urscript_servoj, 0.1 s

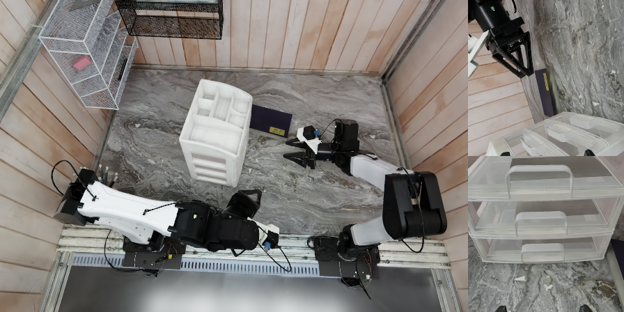R joints 8 85 36 6 -64 -40, 287 -113 132, 19 94 -29, 98 -20 -1, 46. L joints -98 67 53 -37 -49 48, 84 1 211, 68 -53 -51, -39 32 -86, 47. Camera -166 42 934, 47 2 -88, 4 -100 0
servoj([0.1371, 1.4786, 0.6334, 0.0993, -1.1217, -0.6925]) # right
rq_move(130) # right
servoj([-1.7146, 1.1716, 0.9310, -0.6422, -0.8526, 0.8419]) # left
rq_move(128) # left

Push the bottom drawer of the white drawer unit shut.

halt
